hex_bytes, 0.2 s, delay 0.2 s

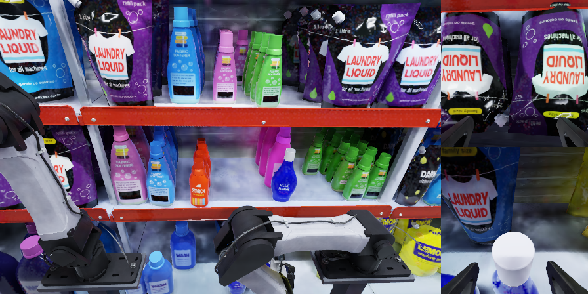R 168 708 470, -6 27 96, 100 3 5, 78. L -562 294 418, -1 56 83, -100 0 -1, 92. Camera 519, 1 49 87, 100 -1 0

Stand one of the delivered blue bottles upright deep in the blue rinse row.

7D880D8207E680D7EA25D800800800800800800000
